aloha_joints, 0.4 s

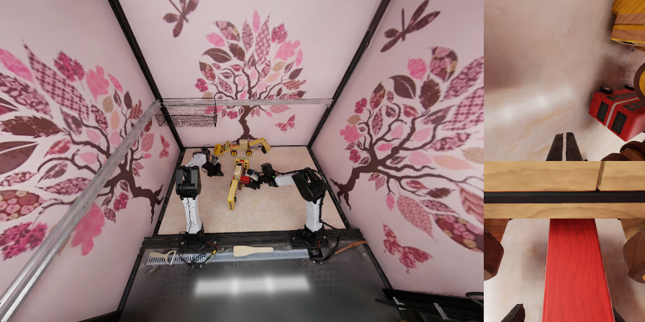R joints 29 118 60 15 -40 -30, 362 17 36, 18 83 -52, 97 -23 -2, 58. L joints 0 123 94 -59 35 -3, 415 200 61, 2 -57 -82, 1 -82 57, 0. Camera -140 80 871, 64 -3 -77, -4 -100 0
[-0.006, 2.140, 1.649, -1.032, 0.618, -0.051, 0.00, 0.503, 2.063, 1.052, 0.256, -0.696, -0.515, 0.63]

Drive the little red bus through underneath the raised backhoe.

[-0.006, 2.140, 1.649, -1.032, 0.618, -0.051, 0.00, 0.500, 2.065, 1.082, 0.260, -0.699, -0.515, 0.63]
